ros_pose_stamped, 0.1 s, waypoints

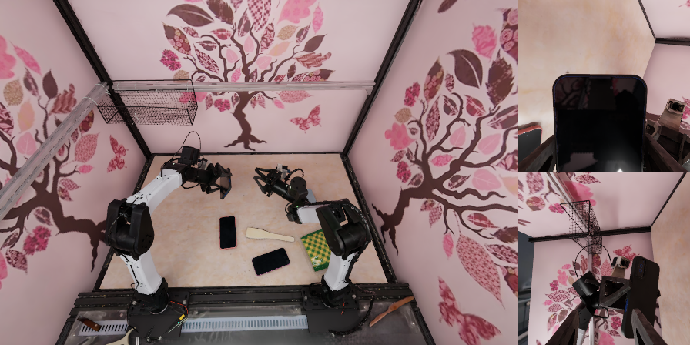R 413 -54 226, 57 81 11, -3 15 -99, 46. L 424 91 171, 26 -72 -64, 27 -59 76, 75. Camera -127 -41 893, 64 -2 -77, -3 -100 0
right_pose: {position: {x: 0.4129, y: -0.0538, z: 0.2262}, orientation: {x: -0.624, y: 0.237, z: -0.185, w: 0.721}}
right_gripper: {position: 0.0463}
left_pose: {position: {x: 0.4240, y: 0.0909, z: 0.1710}, orientation: {x: 0.888, y: 0.182, z: 0.063, w: 0.417}}
left_gripper: {position: 0.0746}

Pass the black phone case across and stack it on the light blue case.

right_pose: {position: {x: 0.4193, y: -0.0400, z: 0.2602}, orientation: {x: -0.572, y: 0.229, z: -0.203, w: 0.761}}
right_gripper: {position: 0.0460}
left_pose: {position: {x: 0.4192, y: 0.0720, z: 0.2170}, orientation: {x: 0.862, y: 0.124, z: 0.083, w: 0.484}}
left_gripper: {position: 0.0627}
